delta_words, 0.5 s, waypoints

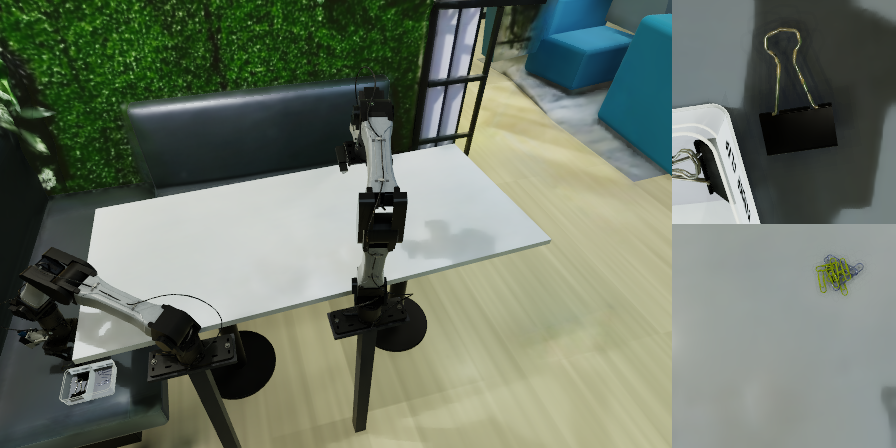R 65 662 932, -11 89 44, 97 1 22, 92. L -812 1167 686, -1 100 -4, -10 4 99, 59. Camera 963, 0 68 73, 100 0 0

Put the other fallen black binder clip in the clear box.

R right 0 tipaway 0 L left 9 down 12 away 1 tipnear 2 ccw 11 tipleft 2 open 1
